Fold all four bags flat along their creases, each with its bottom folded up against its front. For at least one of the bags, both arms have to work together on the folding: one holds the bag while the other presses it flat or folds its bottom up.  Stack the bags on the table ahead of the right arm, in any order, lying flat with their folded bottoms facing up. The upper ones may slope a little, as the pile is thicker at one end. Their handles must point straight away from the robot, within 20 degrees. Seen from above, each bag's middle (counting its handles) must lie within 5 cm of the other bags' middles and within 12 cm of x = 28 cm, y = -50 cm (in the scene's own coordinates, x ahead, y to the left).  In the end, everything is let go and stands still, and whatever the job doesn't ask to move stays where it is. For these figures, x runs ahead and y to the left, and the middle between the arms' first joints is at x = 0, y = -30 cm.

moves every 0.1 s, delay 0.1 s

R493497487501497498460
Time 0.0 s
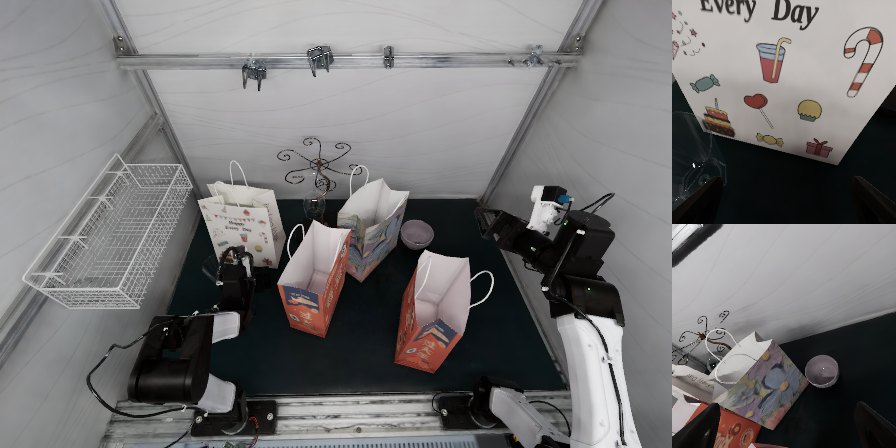C549 R585625362474528592587548510094 L430699376489544589599501512095

R486494474502494496460
R479491462503491494462
R480492467503491495483
R479496467502490495491
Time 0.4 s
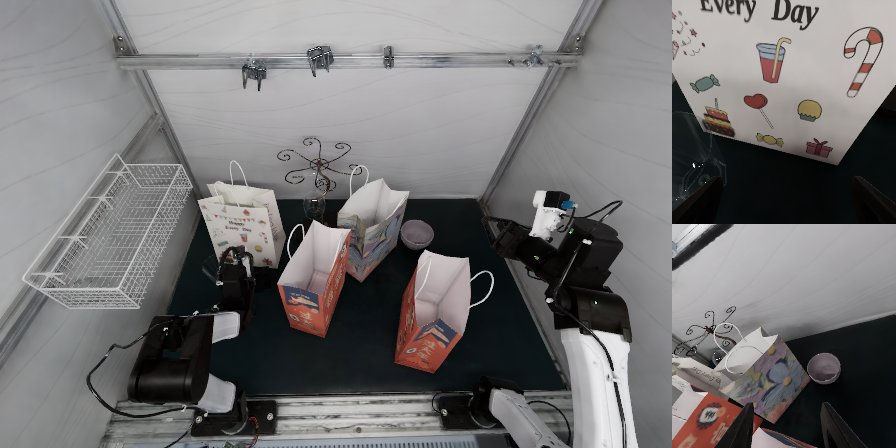C549 R582622355472527592588545514043 L430699376489544589599501512095

R479498467502489494500
R476498461502488493500
R480499469501490495500
R480500467501490495500
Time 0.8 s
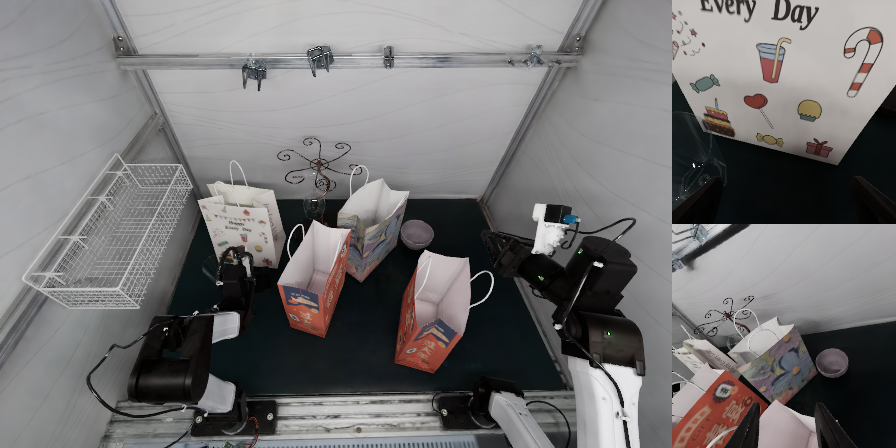C549 R577621345465525590589540523039 L430699376489544589599501512095

R480498463503489494500
R478498458503487494500
R482497466503489495500
R481500464503488495500
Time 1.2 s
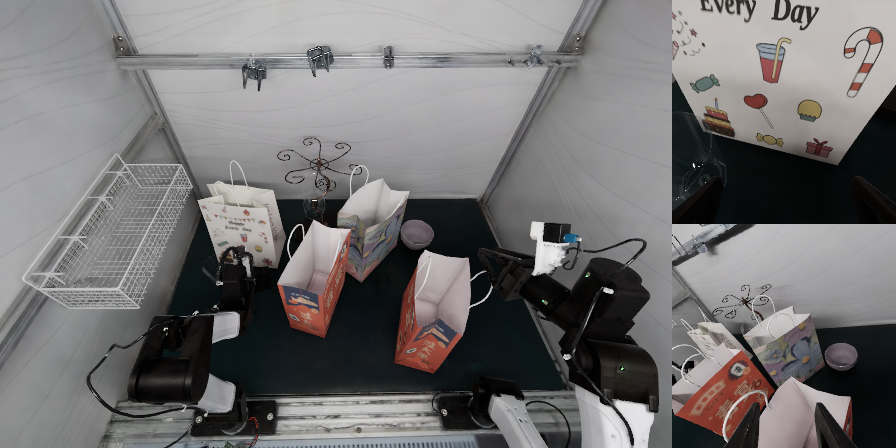C549 R572620334458524588588534532039 L430699376489544589599501512095

R480504462503487494500
R478506455504485493500
R483505465503488495500
R482512467502486494500
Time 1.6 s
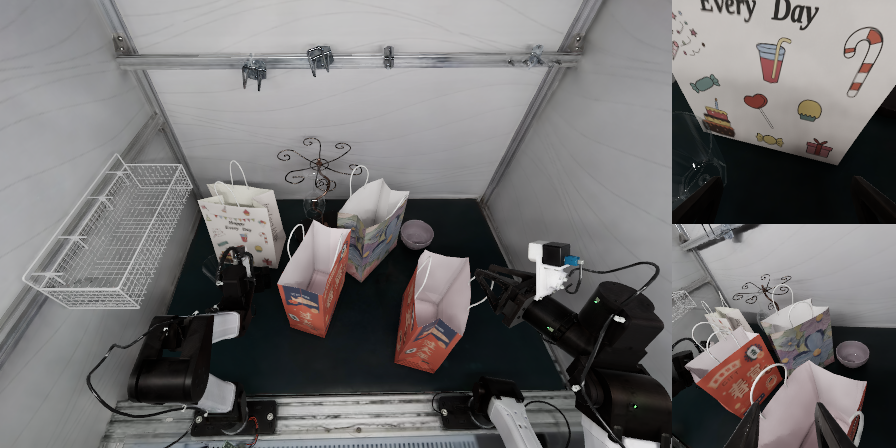C549 R567621323450523584586528543039 L430699376489544589599501512095

R481518467502484493500
R481520467502483492500
R482529477502483492500
R488533493501487491500
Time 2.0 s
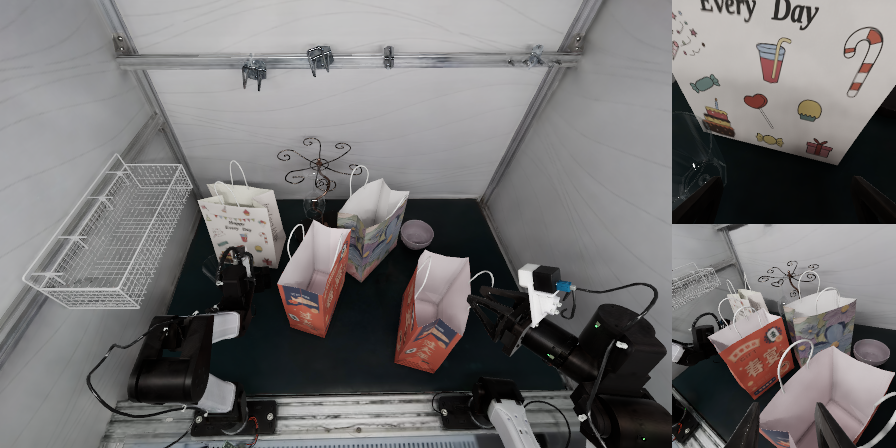C549 R561625313438524575579522558039 L430699376489544589599501512095

R492533503501492491500
R491522508503494493500
R490512509505496494500
R494505513506501496500
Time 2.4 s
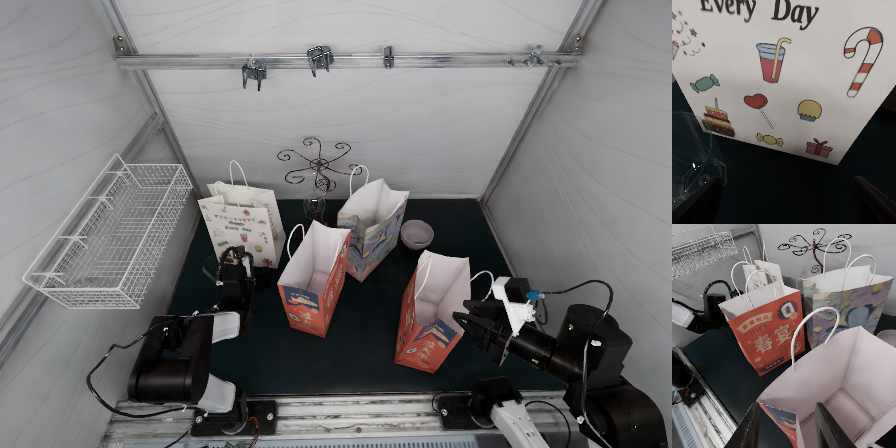C549 R558636313432531566572519566039 L430699376489544589599501512095

R503500522506510499500
R509498526505514501500
R505498519503508501500
R501498513503504501500
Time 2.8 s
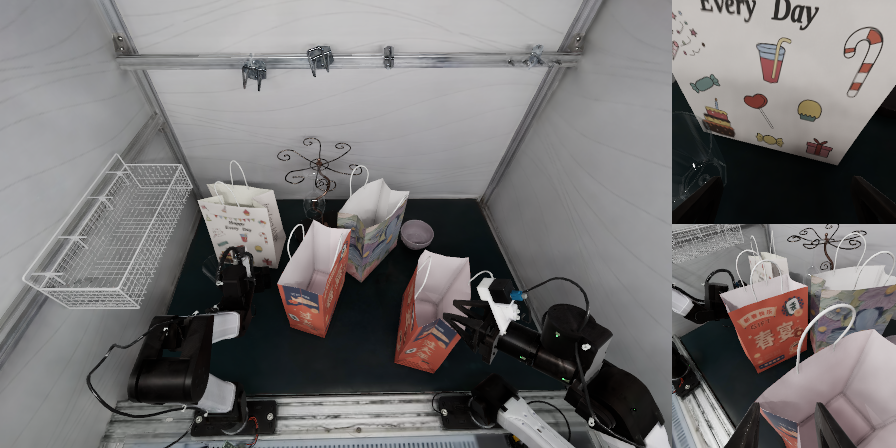C549 R554640315430533564570513570039 L430699376489544589599501512095

R497500511
R492503508
R494501506
R496498505
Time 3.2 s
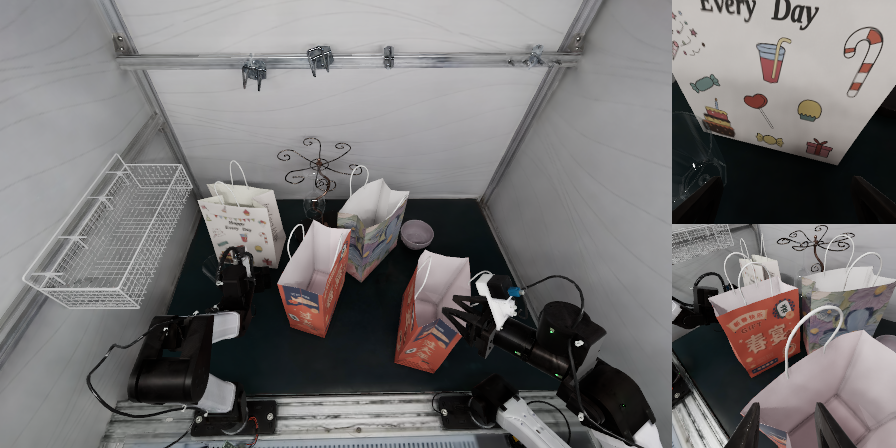C549 R554641318432532566572513568039 L430699376489544589599501512095

R499497505
R499497505
R499498504
R498499503
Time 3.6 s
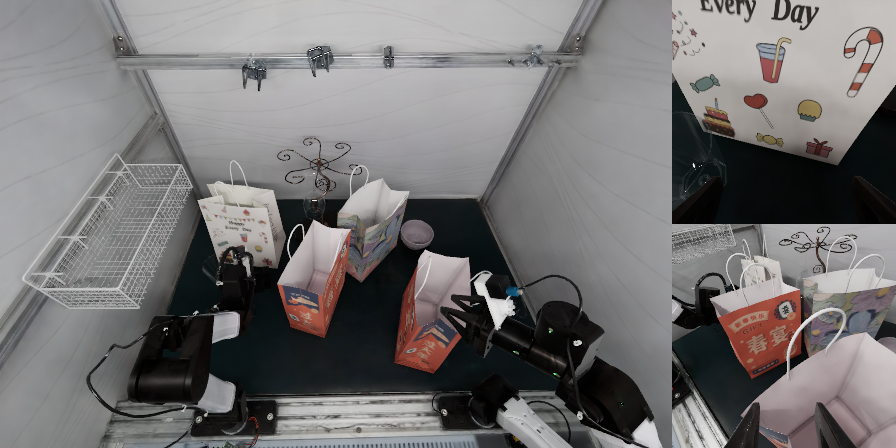C549 R554641318432531566572512569039 L430699376489544589599501512095

R498499503
R499499504
R499498504
R499498504
R499499503
R499499503
R499499503
R499499503
R499499503
R499498503
R499498503
R499499503
R499499503
R499499503
R499499503
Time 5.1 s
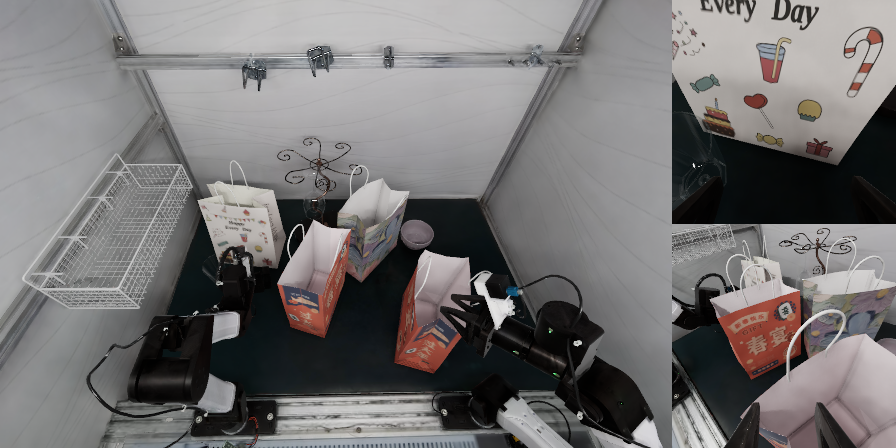C549 R554641318432531566572512569039 L430699376489544589599501512095

R499499503
R499499503
R499499503
R499499502
R492497513502501501500
R485496523504502503500
R479498529504502503500
R479498530504503504500
R481496525504503504492
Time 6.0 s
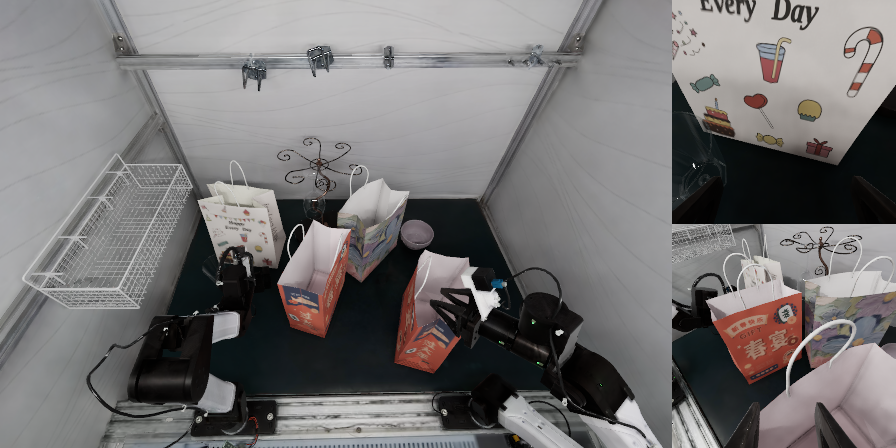C549 R549643323431531565571511569039 L430699376489544589599501512095

R483496521504502504492
R485499515502501502493
R488503512501501501500
R492501508
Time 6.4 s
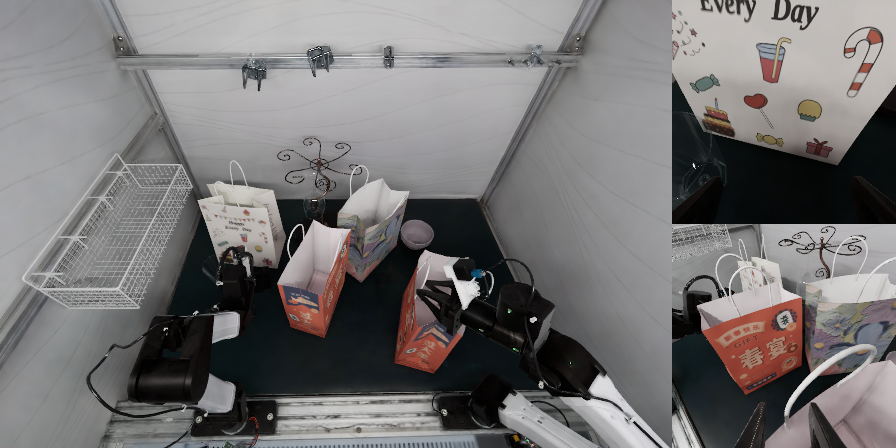C549 R544644329431531566571511569030 L430699376489544589599501512095

R497499505
R499496503501501502471
R499496502501501502471
R499497501501501502490
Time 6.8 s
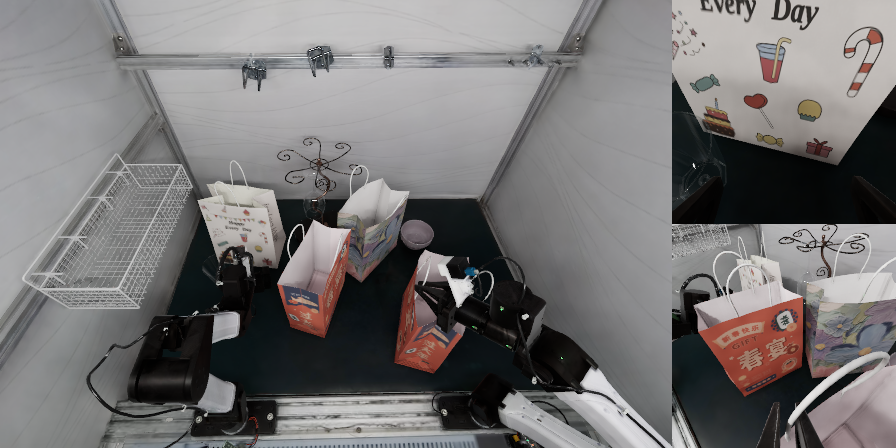C549 R542645330431531566571511569008 L430699376489544589599501512095

R500497501501501501495
R500497501501500501495
R500498501501500501495
R500488501
R500480500
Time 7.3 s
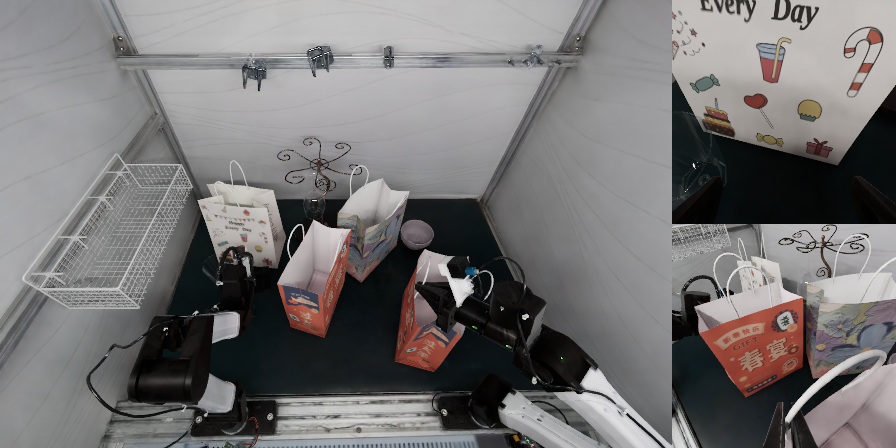C549 R542645330431531566571511569005 L430699376489544589599501512095

R500471500
R501464498
R502472498
R502484497
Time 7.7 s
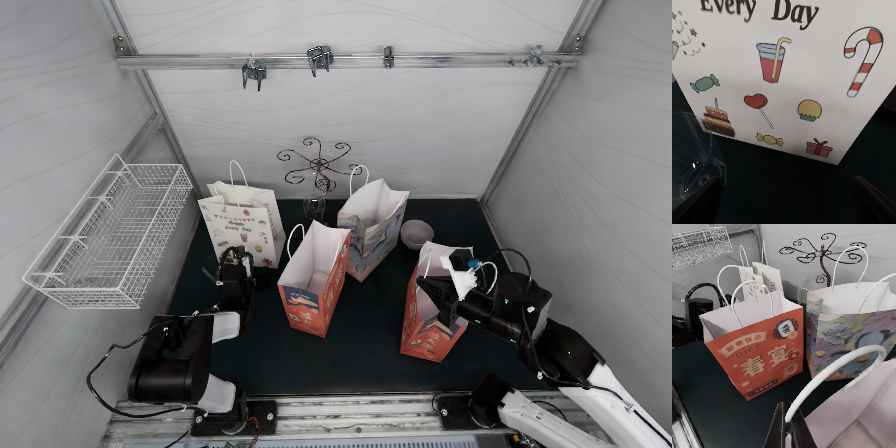C549 R542639331431530566571511569005 L430699376489544589599501512095

R502494498
R501495498
R501493498
R501492499
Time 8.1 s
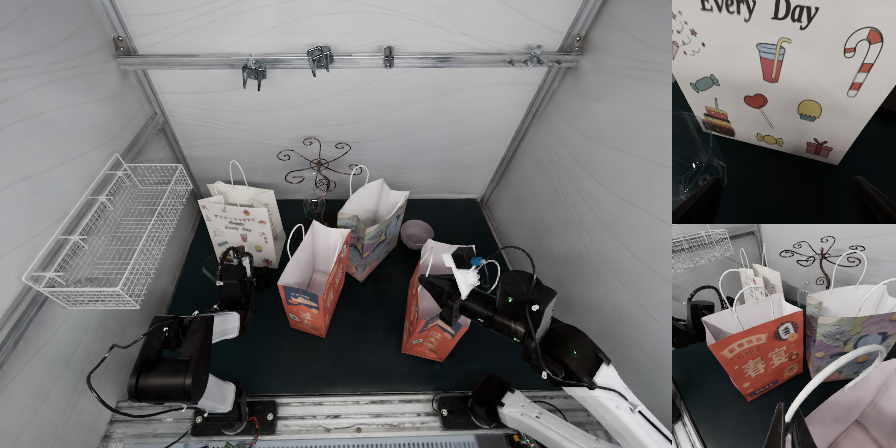C549 R542638330431531566571511569005 L430699376489544589599501512095

R501492499
R501491499
R500491499
R500491499
R500491499
R501491499
R501491498
R501491498
R500492499
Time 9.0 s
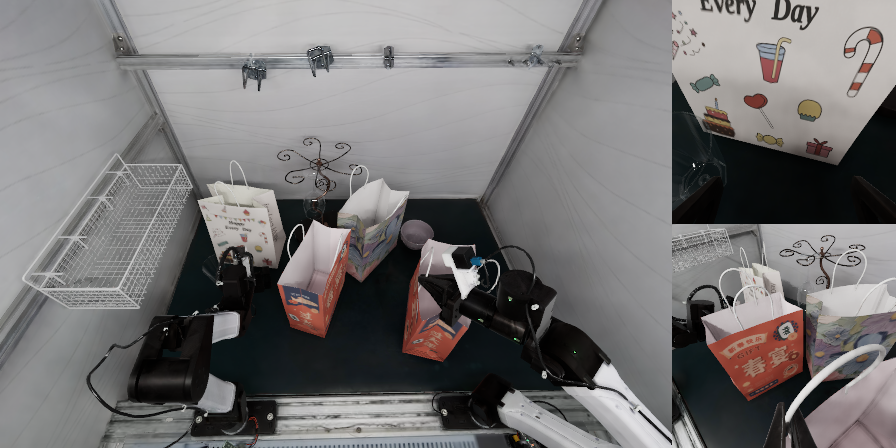C549 R542638330431531566571512569005 L430699376489544589599501512095

R500492499
R500492499
R501492499
R501492499
R500492499
R500492499
R501492499
R501492499
R500492499
R501492499
R496494513500505502496
R491495527499509504496
R487496539498512505496
R486494545499515506496
R487489543501515508496
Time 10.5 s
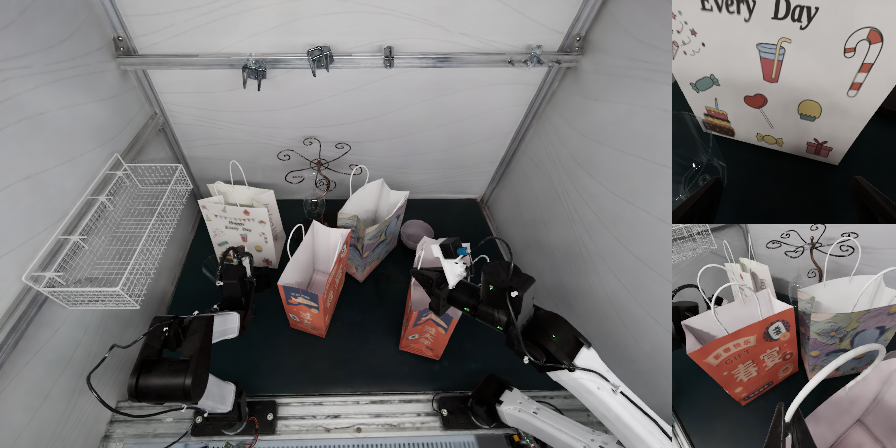C549 R539642338437536569576514563005 L430699376489544589599501512095

R490483538503514509496
R494479526505511509496
R496477521506509509496
R496482518505508507496
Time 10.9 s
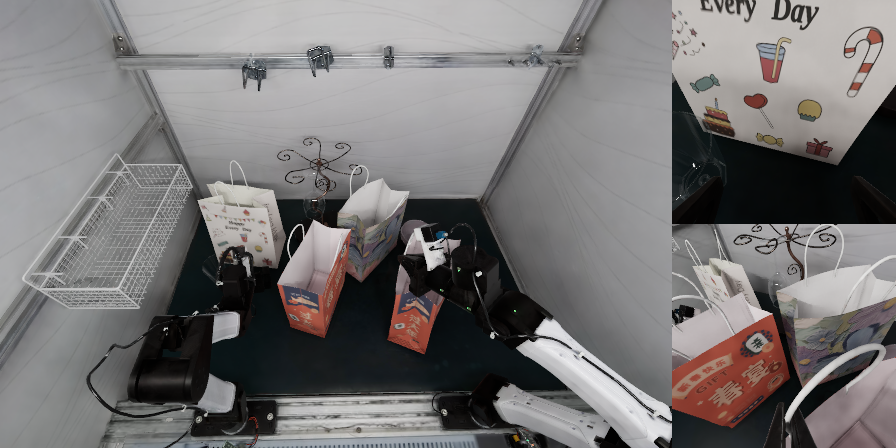C549 R535645349445538574583518553005 L430699376489544589599501512095

R495487518504507506496
R495489516503507505496
R497487512504505505496
R498488507504504505496
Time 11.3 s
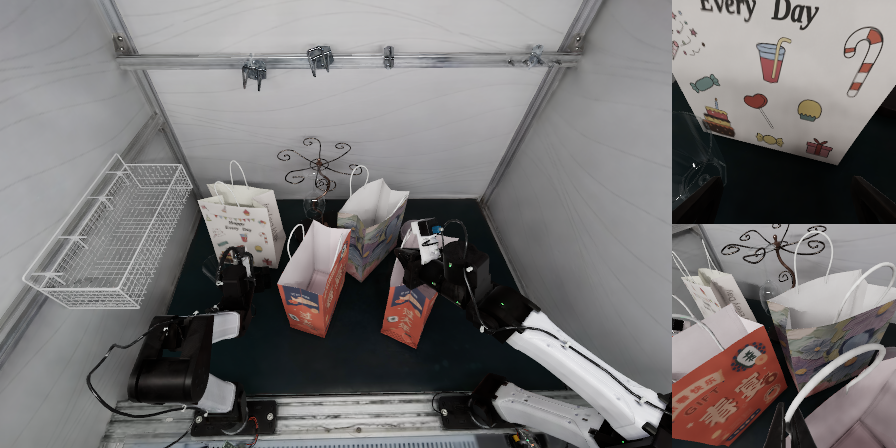C549 R534646354448537577586519548005 L430699376489544589599501512095

R499492504503502504496
R499495503503502504496
R499500502503502503496
R500505501502501502496
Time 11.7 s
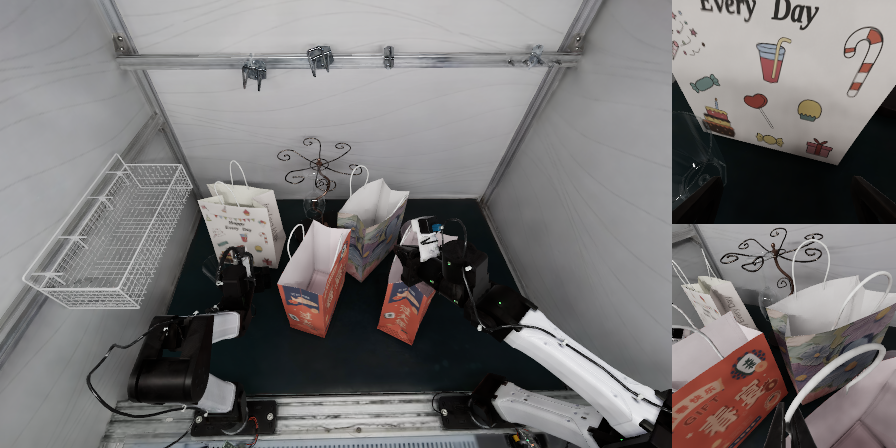C549 R534645355449534579586520547005 L430699376489544589599501512095

R500503501
hold
hold
hold
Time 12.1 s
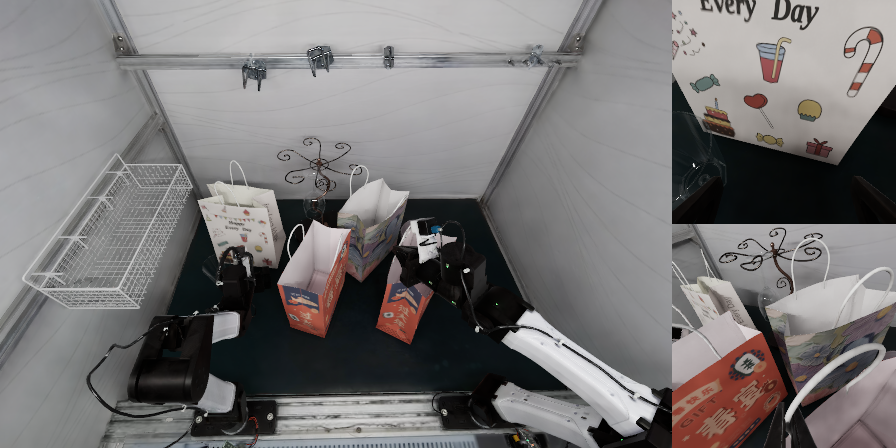C549 R534646355449533579586520547004 L430699376489544589599501512095

R501499500501501502522
R501499499501501502522
R501499499500501501517
R501498499
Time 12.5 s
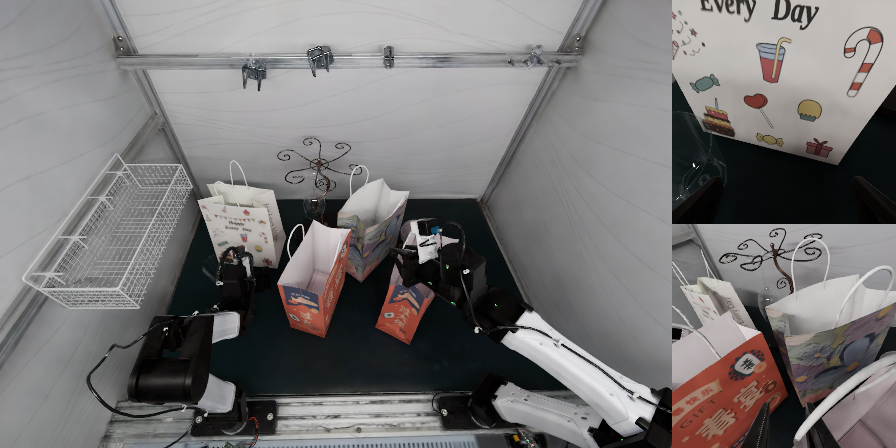C549 R533646356449533579586521547025 L430699376489544589599501512095

R501498499
R501498499
R509493487
R516489475
R520488469
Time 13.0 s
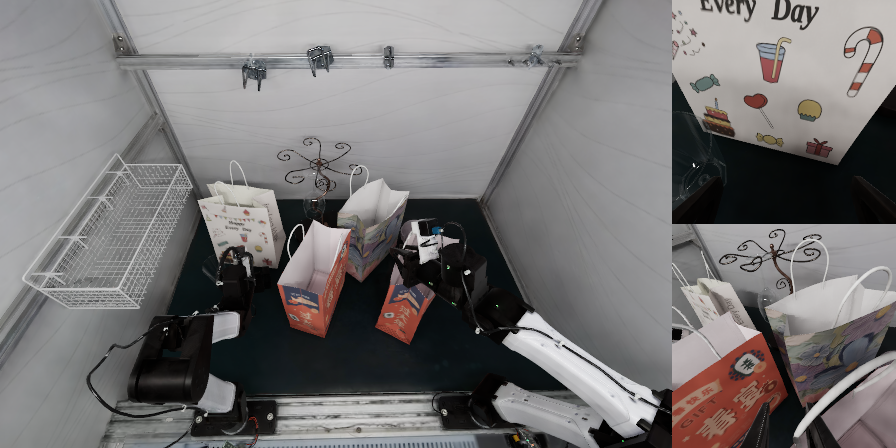C549 R534645354449532580586521547025 L430699376489544589599501512095

R522492465499500500500
R523500465498500498500
R521506467496499497500
R524509466498498497505
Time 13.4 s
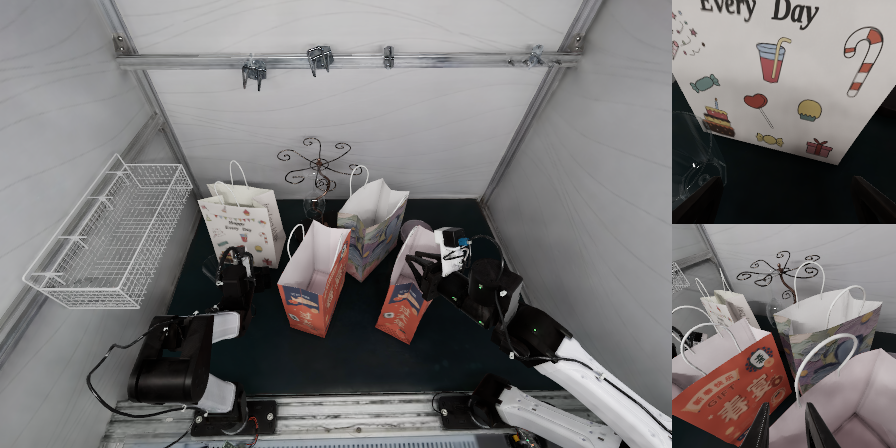C549 R541637343446526580584522549025 L430699376489544589599501512095

R525511465500496498505
R524513465501495498500
R526513467505495498508
R529512469509495498508
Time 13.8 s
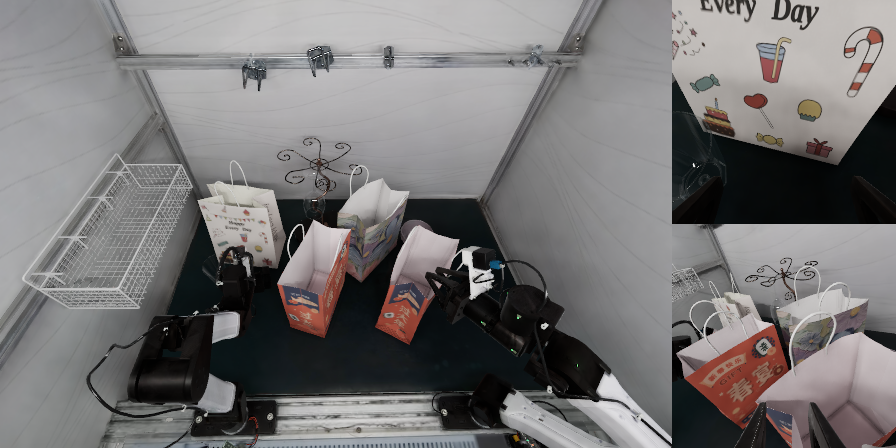C549 R550636332443519580582523553031 L430699376489544589599501512095

R522516479507496497505
R520515486508498497500
R515513490510497497500
R515513496511498497500
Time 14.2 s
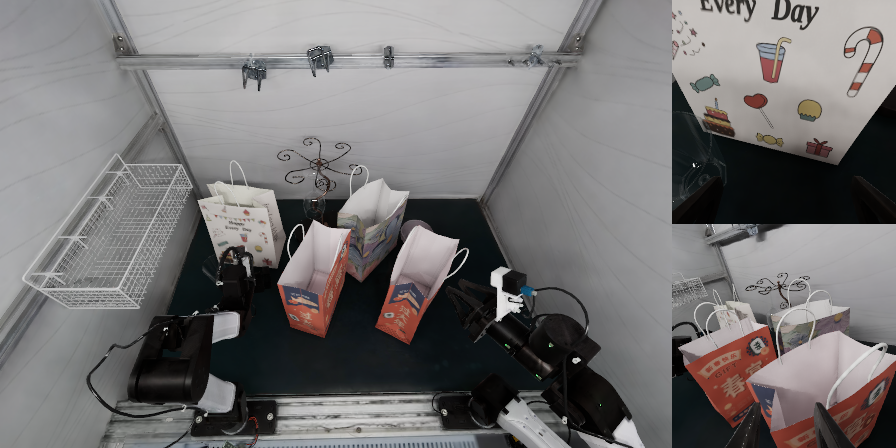C549 R560639326446510584584518552038 L430699376489544589599501512095

R509506498512496497500
R502501500512491497500
R501500502513489496500
R506501506513489495500
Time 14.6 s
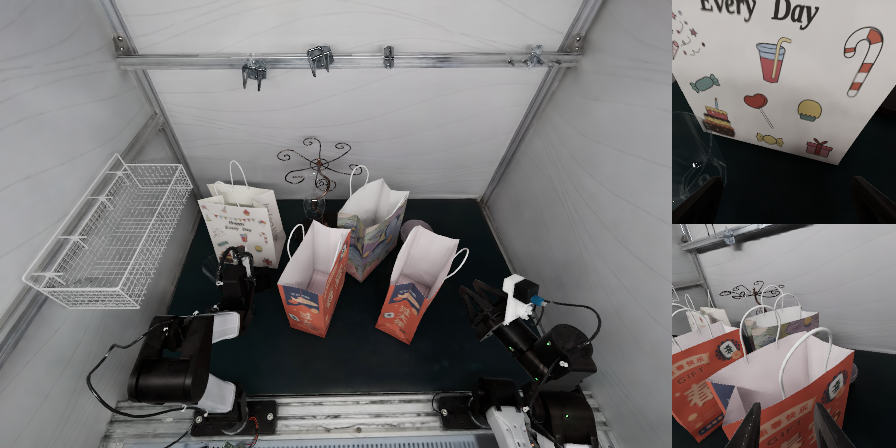C549 R570643330456503590589513543038 L430699376489544589599501512095

R506502507514487493500
R497498502511486494500
R497498505508487494500
R498497507507489495500
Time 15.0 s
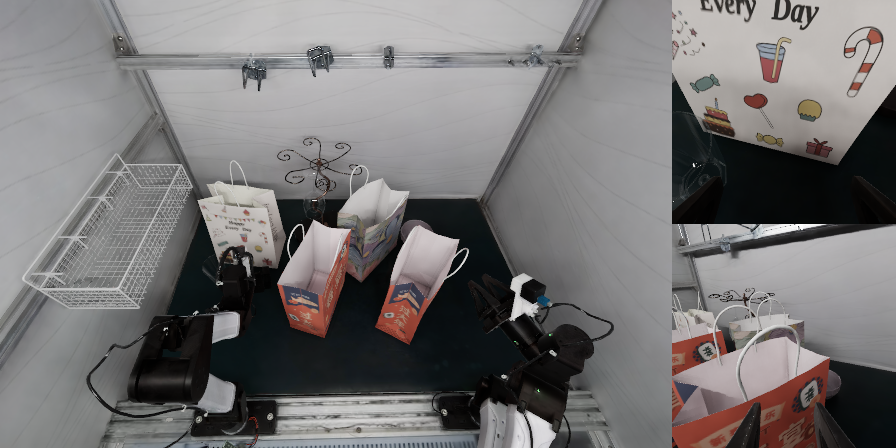C549 R576645334454496589589504546038 L430699376489544589599501512095

R505501512506493496500
R505502510503496498500
R501499509503496498500
R499497508503497498500
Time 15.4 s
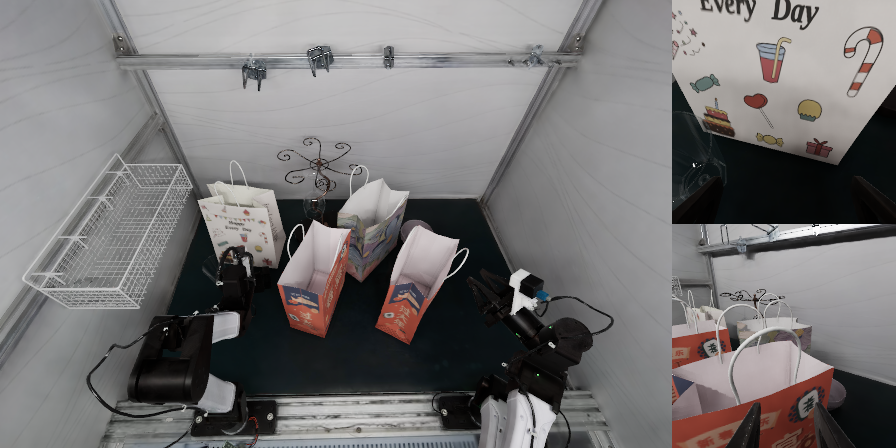C549 R577646338448493585585498552038 L430699376489544589599501512095

R500500510
R500503511500498500500
R501503511
R502504512500500500500
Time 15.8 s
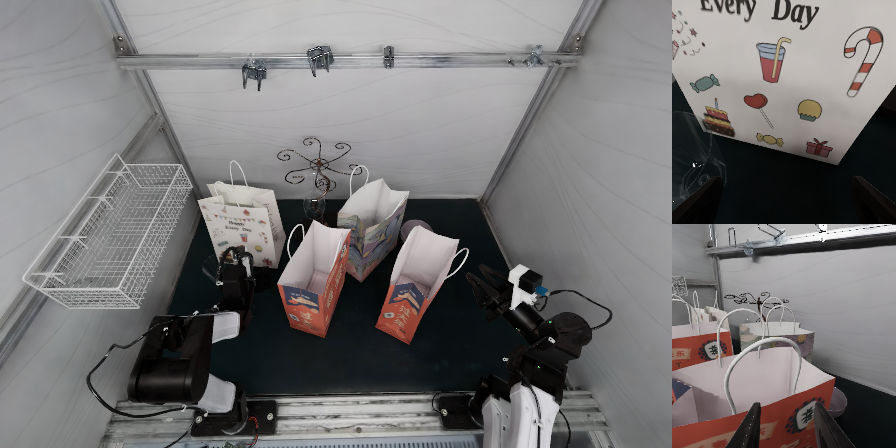C549 R576645340445492583583496555038 L430699376489544589599501512095

R503504512
R503504510
R503503507
R502503504
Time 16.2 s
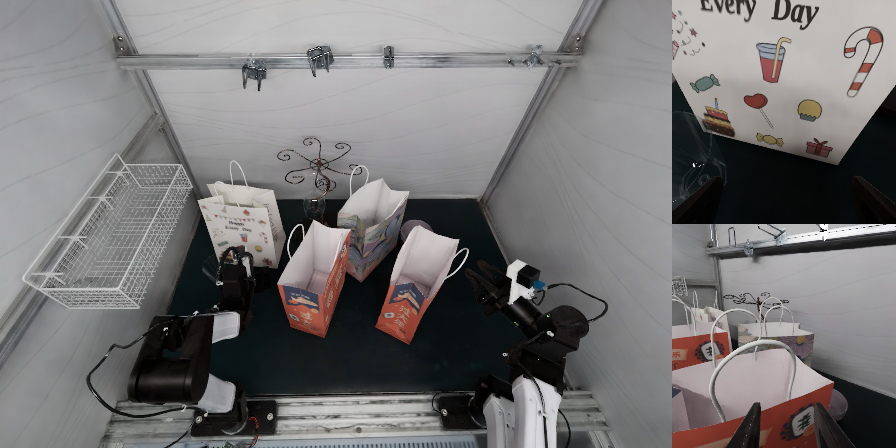C549 R576645343444491582583495556038 L430699376489544589599501512095

R502503503
R502504503
R501504503
R501505503
